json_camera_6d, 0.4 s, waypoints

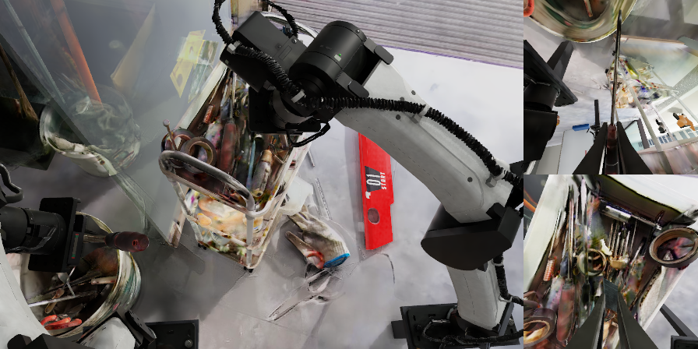R 21 -92 602, -14 0 99, 99 -1 14, 16. L -261 103 590, 37 24 90, 5 -97 23, 12. Camera 1044, 4 -41 -91
{"right": {"position": [0.021, -0.092, 0.602], "rotation": [-0.007, -1.000, 0.004, 0.990, -0.007, 0.142], "gripper": 0.016}, "left": {"position": [-0.261, 0.103, 0.590], "rotation": [-0.928, 0.040, 0.371, 0.052, -0.971, 0.235], "gripper": 0.012}}

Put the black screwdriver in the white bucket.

{"right": {"position": [0.021, -0.091, 0.601], "rotation": [-0.007, -1.000, 0.007, 0.990, -0.006, 0.142], "gripper": 0.001}, "left": {"position": [-0.356, 0.130, 0.661], "rotation": [-0.812, 0.150, 0.564, 0.016, -0.960, 0.279], "gripper": 0.000}}
